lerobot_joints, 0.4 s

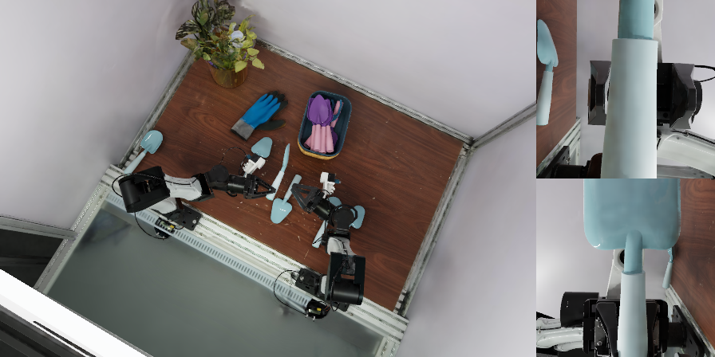R joints 19 88 19 72 -63 93, 242 -61 189, 15 99 -1, -1 -1 -100, 54. L joints -42 79 15 62 31 -90, 201 8 179, 29 -96 -3, 4 -2 100, 24. Camera -36 -100 1482, 20 10 -97, 46 -89 0
{"right_j1.pos": 19.0, "right_j2.pos": 88.3, "right_j3.pos": 19.0, "right_j4.pos": 72.3, "right_j5.pos": -62.6, "right_j6.pos": 93.1, "right_grip.pos": 58, "left_j1.pos": -41.7, "left_j2.pos": 78.8, "left_j3.pos": 14.5, "left_j4.pos": 62.1, "left_j5.pos": 31.0, "left_j6.pos": -89.5, "left_grip.pos": 26}

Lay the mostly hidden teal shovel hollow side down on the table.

{"right_j1.pos": 19.0, "right_j2.pos": 88.2, "right_j3.pos": 19.0, "right_j4.pos": 72.2, "right_j5.pos": -62.6, "right_j6.pos": 93.0, "right_grip.pos": 59, "left_j1.pos": -41.5, "left_j2.pos": 79.0, "left_j3.pos": 14.7, "left_j4.pos": 63.1, "left_j5.pos": 31.7, "left_j6.pos": -88.8, "left_grip.pos": 18}
